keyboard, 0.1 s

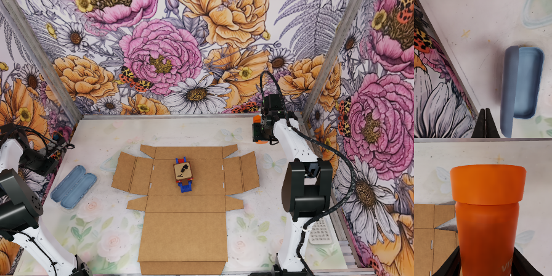R 217 744 621, -2 88 48, 100 1 2, 53. L -585 777 485, 1 97 26, 91 10 -41, 0. Camera 897, 0 77 63, 100 0 0

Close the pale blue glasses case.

R> d12 f8 s1 k2 e2 x41
